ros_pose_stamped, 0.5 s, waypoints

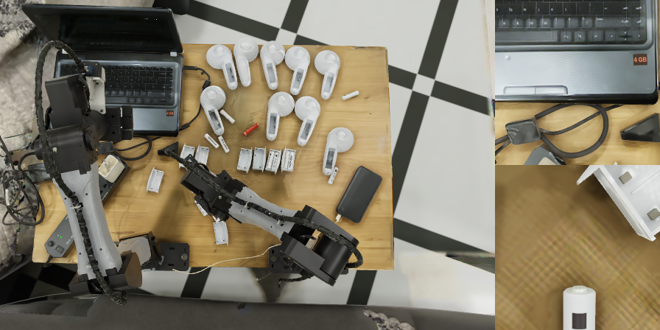R 171 47 19, 25 22 -94, 69 -72 1, 25. L 277 248 306, 48 2 -88, -1 -100 -2, 93. Camera -17 -50 1263, 20 1 -98, 2 -100 0
right_pose: {position: {x: 0.1711, y: 0.0466, z: 0.0185}, orientation: {x: -0.914, y: -0.370, z: -0.158, w: 0.058}}
right_gripper: {position: 0.0252}
left_pose: {position: {x: 0.2768, y: 0.2476, z: 0.3058}, orientation: {x: -0.969, y: 0.006, z: -0.247, w: 0.011}}
left_gripper: {position: 0.0932}

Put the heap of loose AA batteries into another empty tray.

right_pose: {position: {x: 0.1724, y: 0.0473, z: 0.0161}, orientation: {x: -0.915, y: -0.367, z: -0.151, w: 0.066}}
right_gripper: {position: 0.0258}
left_pose: {position: {x: 0.2766, y: 0.2475, z: 0.3058}, orientation: {x: -0.969, y: 0.006, z: -0.247, w: 0.011}}
